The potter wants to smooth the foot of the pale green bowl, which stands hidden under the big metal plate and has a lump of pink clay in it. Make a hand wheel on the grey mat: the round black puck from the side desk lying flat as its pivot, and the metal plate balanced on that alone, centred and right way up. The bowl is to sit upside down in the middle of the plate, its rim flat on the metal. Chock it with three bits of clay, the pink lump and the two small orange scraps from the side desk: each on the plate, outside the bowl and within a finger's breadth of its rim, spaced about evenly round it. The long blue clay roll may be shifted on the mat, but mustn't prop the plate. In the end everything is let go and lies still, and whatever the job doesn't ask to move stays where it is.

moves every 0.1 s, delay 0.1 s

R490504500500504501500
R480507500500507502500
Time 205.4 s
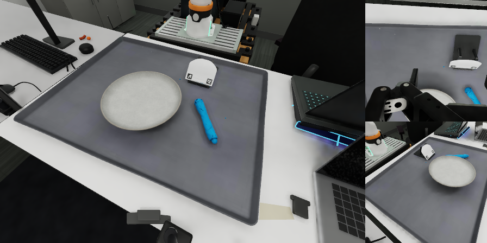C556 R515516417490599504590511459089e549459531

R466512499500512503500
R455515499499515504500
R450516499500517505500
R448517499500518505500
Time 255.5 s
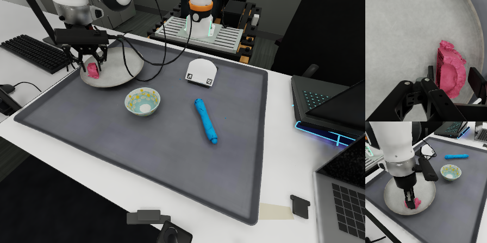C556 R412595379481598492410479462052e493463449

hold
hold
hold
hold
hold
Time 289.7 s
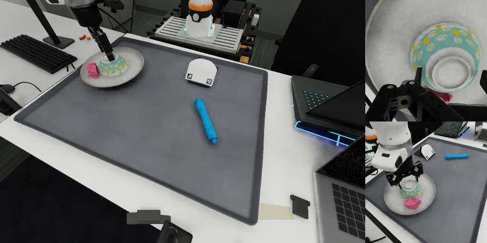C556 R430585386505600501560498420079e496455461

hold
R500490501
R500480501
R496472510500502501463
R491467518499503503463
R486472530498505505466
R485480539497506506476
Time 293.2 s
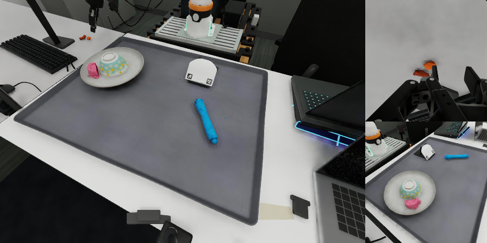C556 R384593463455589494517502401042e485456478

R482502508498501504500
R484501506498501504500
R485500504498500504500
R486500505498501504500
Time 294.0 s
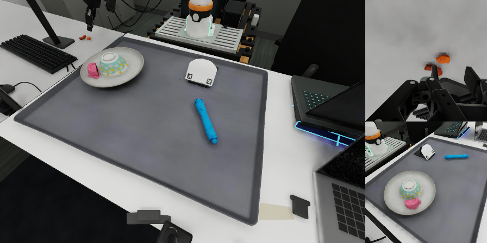C556 R378594467452587494515501401042e481459480

R494500500498500502500
R494500500
R494499500
R495500500
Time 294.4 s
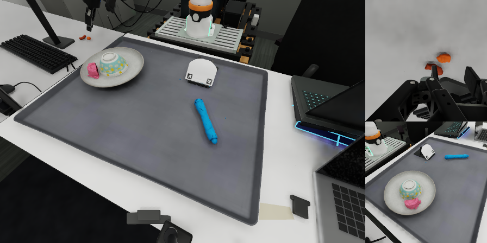C556 R378594467451587493515501401042e480459481

R497500500
hold
hold
hold
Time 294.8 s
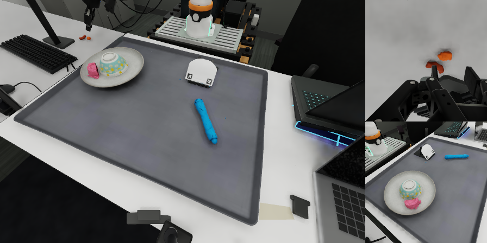C556 R376594467450586492514500401042e479460481

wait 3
R496506500
R492513500
R488519499
R486523499
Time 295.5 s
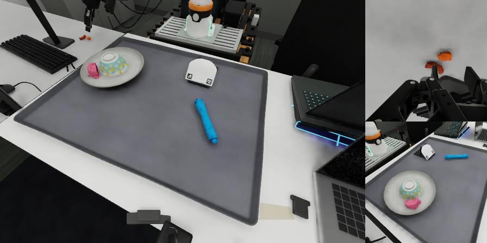C556 R376595467450586492515500401042e478461481

R488518499
R488517499
R488514499
R489513499
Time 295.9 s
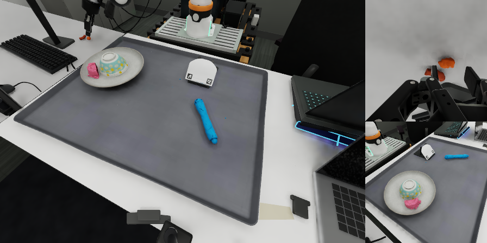C556 R373601467451587492515500401042e473465480

R491510499
R492509499
R493508499
R493508499
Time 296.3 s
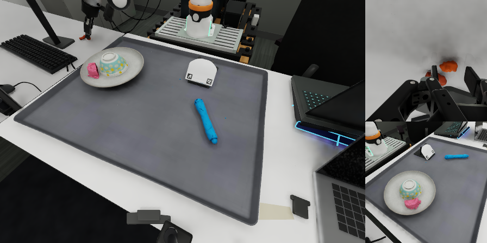C556 R371604466450587492515500401042e470468480

R493509499
R493509499
R494507499
R495505500
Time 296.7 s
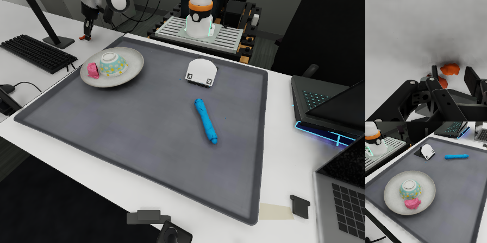C556 R369606466450587492516500401042e469469479

R497502500
R498501500
hold
hold
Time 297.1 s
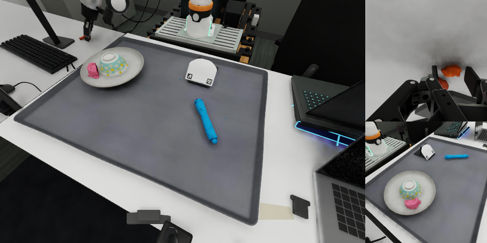C556 R369607466450586492516500401042e468470479

hold
R499500500499501500460
R499500500499501500460
R499500500500501500461
R500500500500501500471
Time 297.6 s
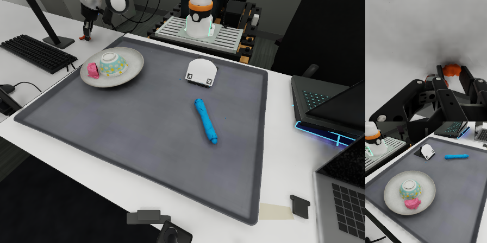C556 R368607466450586492515500401025e468470480

R501501499500500500481
R501501499500500500481
R501501499500500500481
hold
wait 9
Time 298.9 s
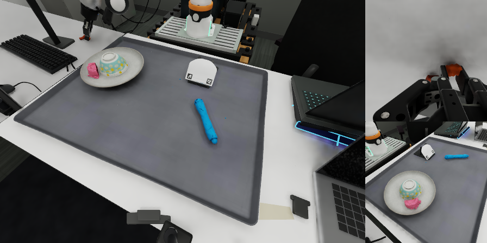C556 R368606466450586492515499401019e468470480

hold
R501491500
R502481500
R511472495501494500490
R520465490501488500490
R532464485501482499490
R540465486502479499490
R543467489503478499490
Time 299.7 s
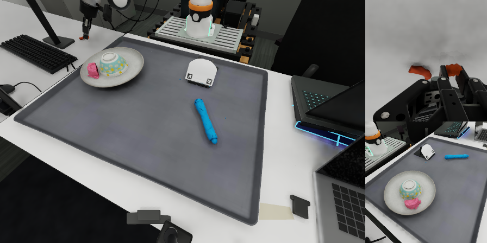C556 R372601459450585485524497403019e471467483

R544470488504478499490
R544472486504479500490
R543474485505480500490
R542476485505480500490
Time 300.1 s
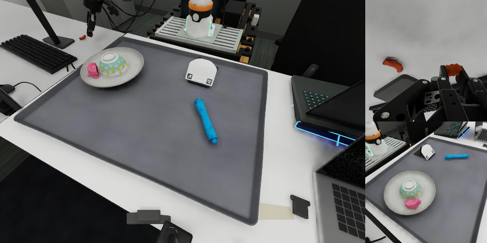C556 R383595452454585474543495410019e477461493

R541477485505481501490
R539478486506481501490
R538481487506482501490
R538483486507482502490
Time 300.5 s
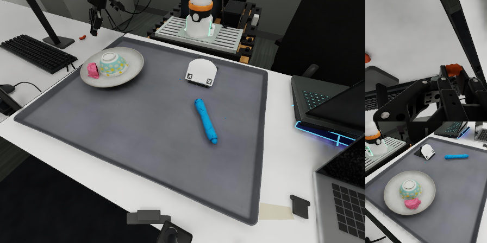C556 R394589442460585465558494419019e483458501

R537485487507482502490
R537488486507481502490e522492518
R536489485506481502490
R535492484506481502490
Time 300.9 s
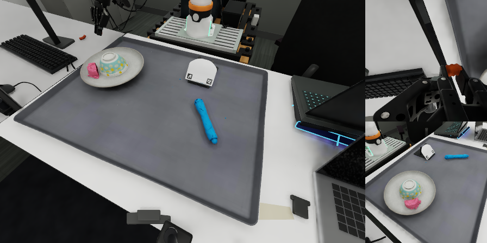C556 R405585433466585460571495430019e488456507

R534494482505480502490
R533497480504479502490
R532498479503479502490
R531499478503478502490
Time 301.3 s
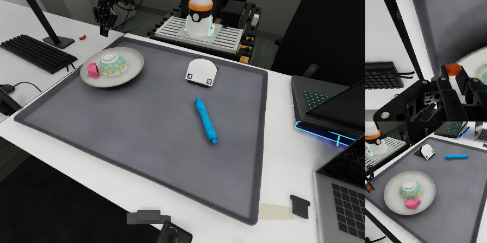C556 R417582423474585455584497445019e490457512

R531500477503477503490
R530502476502475503490
R530505477502474503490e484524529
R520505486502480502490
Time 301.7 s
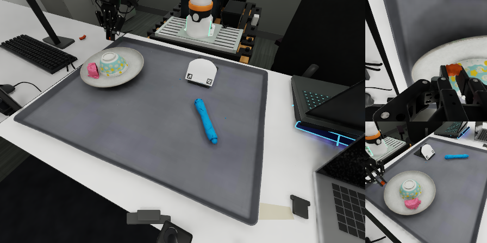C556 R427583413484586451594498465019e487461518

R516507486502482502490
R513508486502483503490
R507506490502486503490
R501511492503489504490
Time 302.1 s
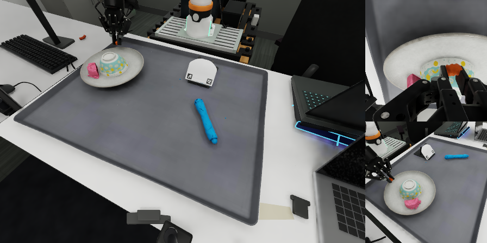C556 R434584408491585448597496477019e483466522

R496514495503491504490
R494516497504493504490
R492514498503495504490
R491512499503496504490
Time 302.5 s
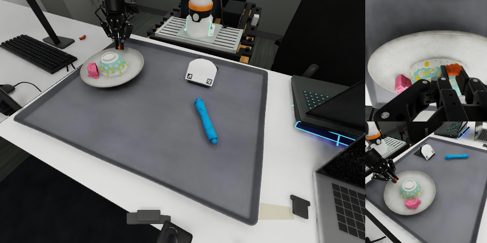C556 R436587405495585448598495483019e478469521

R490511501503497505490
R490507502502497505490
R490506502502498505490
R490506503501498505490
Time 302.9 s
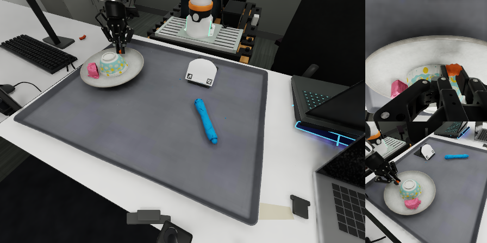C556 R436591404496586448599495485019e475470518

R490507503501499505490
R491505503502499505490
R491502503502499504490
R490499504502500504490
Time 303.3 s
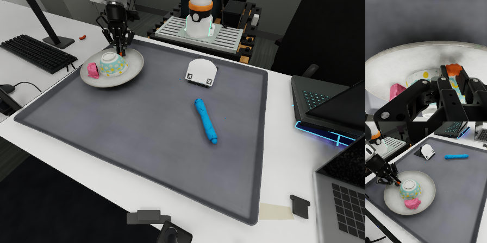C556 R436593403497585448599496486019e474471517

R490498505502500504490
R491498505502500504490
R491499505502500504490
R492499505502500504490
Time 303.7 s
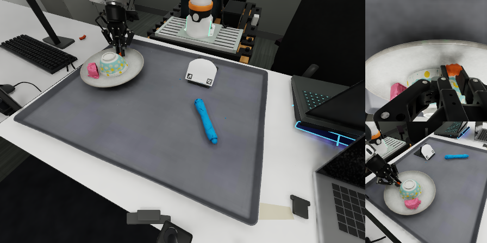C556 R435593403496585448599497487019e473471516

R494499505502500503490
R497499503502500502514
R499499502
R500499501501500501509
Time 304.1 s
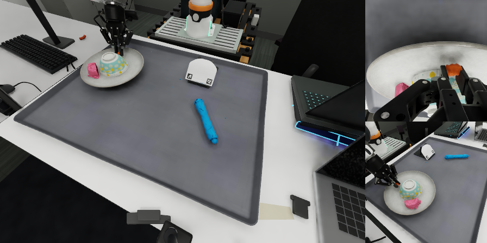C556 R433593404494586449599499487023e474470516

hold
R501499501500500500504
R502500501500500500507
R502500500500500499505
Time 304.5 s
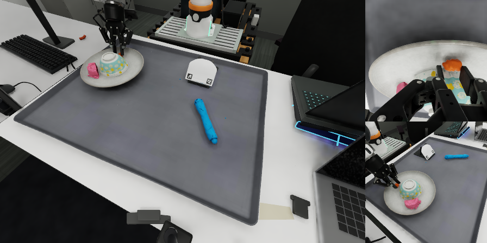C556 R433593404493586450599500487036e474469515

R502500500
R502500500
R503500500
R502500500
hold
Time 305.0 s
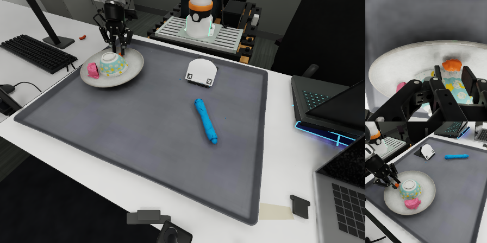C556 R433593404493586450599500487035e474469515

hold
hold
hold
hold
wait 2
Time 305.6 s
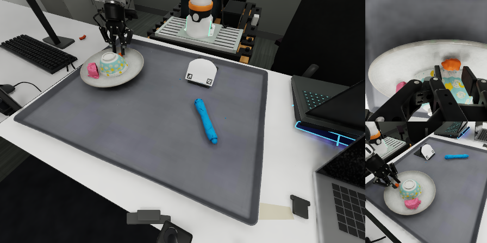C556 R433592404493586450599500487035e475469515

hold
hold
hold
hold
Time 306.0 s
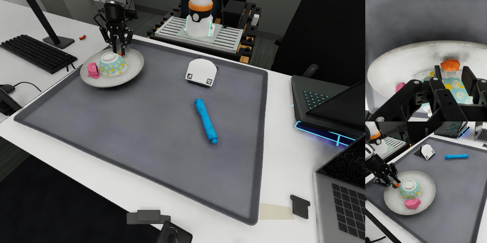C556 R433593404494586450599499486035e475469516

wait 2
R500491506
R501482511
R498477522500501501507
R495477531500502501507
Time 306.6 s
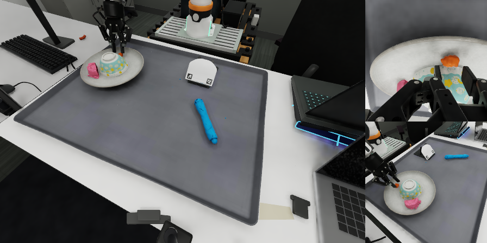C556 R433588406493587450599499485037e478469520

R489485539500503500506
R485491541500504499500
R482497540500505499500
R481499538500505499500
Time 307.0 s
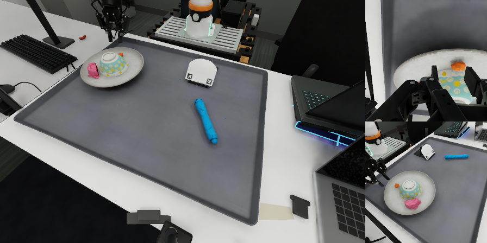C556 R428585417491587452598500480042e485469529

R479501536500505499500
R478502535501505499500
R475503535501506499500e509504512
R471504535502506500500
